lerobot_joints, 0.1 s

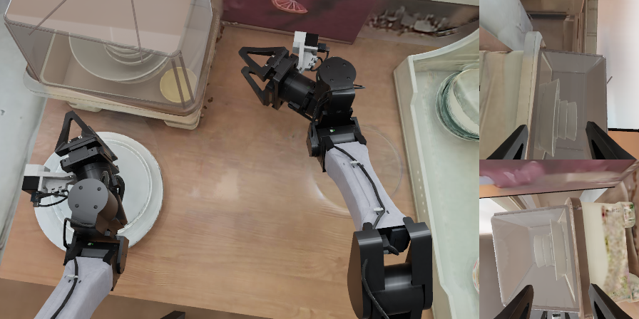R joints 16 135 99 25 -46 85, 568 65 169, 45 88 -12, -11 -8 -99, 60. L joints 4 83 29 49 -26 -95, 397 339 182, 86 50 -10, 7 7 99, 61. Camera 193 26 896, 25 4 -97, 14 -99 0
{"right_j1.pos": 16.4, "right_j2.pos": 134.7, "right_j3.pos": 99.3, "right_j4.pos": 24.9, "right_j5.pos": -46.5, "right_j6.pos": 84.6, "right_grip.pos": 66, "left_j1.pos": 4.5, "left_j2.pos": 83.4, "left_j3.pos": 28.6, "left_j4.pos": 48.8, "left_j5.pos": -25.8, "left_j6.pos": -95.2, "left_grip.pos": 66}

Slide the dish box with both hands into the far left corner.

{"right_j1.pos": 15.7, "right_j2.pos": 132.0, "right_j3.pos": 98.9, "right_j4.pos": 26.8, "right_j5.pos": -50.0, "right_j6.pos": 84.2, "right_grip.pos": 67, "left_j1.pos": 4.9, "left_j2.pos": 83.3, "left_j3.pos": 28.6, "left_j4.pos": 50.0, "left_j5.pos": -25.3, "left_j6.pos": -95.4, "left_grip.pos": 67}
